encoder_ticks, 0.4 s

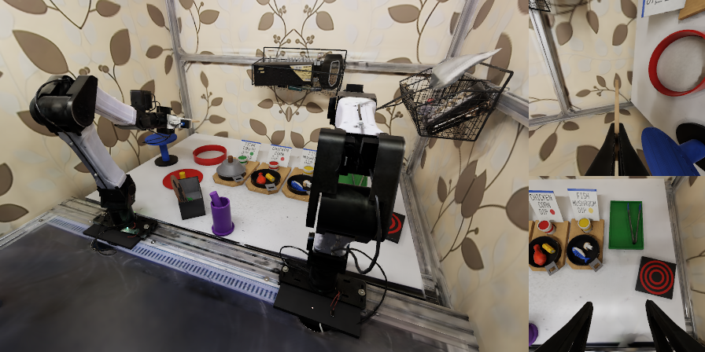R joints 4 55 56 -56 2 3, 251 -297 201, 56 0 -83, 0 -100 0, 68. L joints 16 74 38 19 19 96, 405 364 209, 95 -7 -29, -29 1 -96, 4. Camera -390 -300 533, 80 29 -52, 34 -94 0
2091,2678,2681,1407,2074,2082,68,2225,2893,2480,2263,2266,3138,4

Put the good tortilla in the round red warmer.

2091,2678,2681,1407,2074,2082,68,2065,3081,2591,2214,2068,3088,0
